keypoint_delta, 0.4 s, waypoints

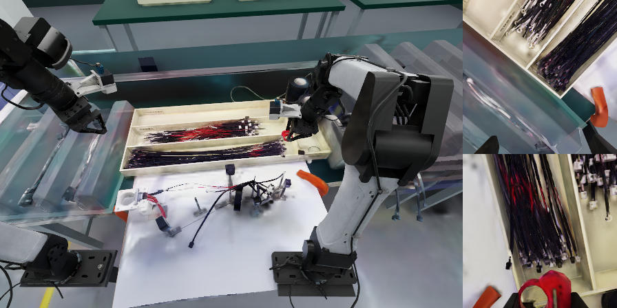R 188 486 435, -33 94 6, 12 -2 99, 42. L -363 375 378, 9 97 22, 73 9 -68, 76. Camera 607, 0 81 59, 100 0 0

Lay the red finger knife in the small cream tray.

R543499521532508495513507486 L523517514481502478511503493
